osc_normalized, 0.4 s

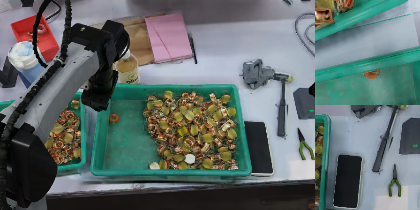R 274 -345 311, 46 2 -89, 0 -100 -2, 93. L 373 170 146, 8 17 -98, 96 -28 2, 55. Camera 24 35 753, 47 -3 -88, -6 -100 0

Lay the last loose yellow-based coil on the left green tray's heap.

[0.000, 0.000, 0.000, 0.000, 0.000, 0.000, -1.00, 0.058, -0.155, -0.107, -0.001, 0.004, 0.153, -0.25]
